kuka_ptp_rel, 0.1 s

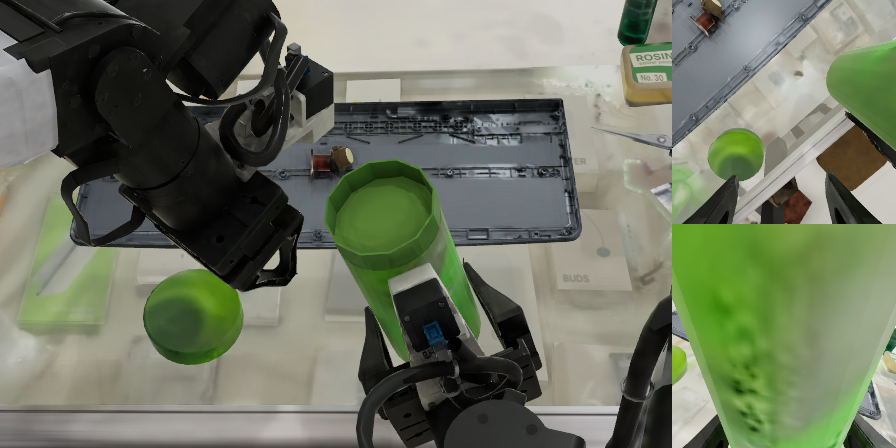R joints 72 110 19 80 55 -5, 235 -31 87, 95 30 -10, 31 -92 22, 72. L joints -38 91 74 -59 7 2, 252 90 133, 13 -25 -96, -66 -74 10, 60. Camera -110 -21 694, 56 7 -82, 3 -100 -7

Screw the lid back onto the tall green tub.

R: PTP_REL {A1 1.52, A2 2.99, A3 2.68, A4 1.17, A5 2.80, A6 2.26}
R: GRIP(61.3)
L: PTP_REL {A1 0.59, A2 0.28, A3 -0.82, A4 0.26, A5 -0.48, A6 -3.06}
L: GRIP(67.8)
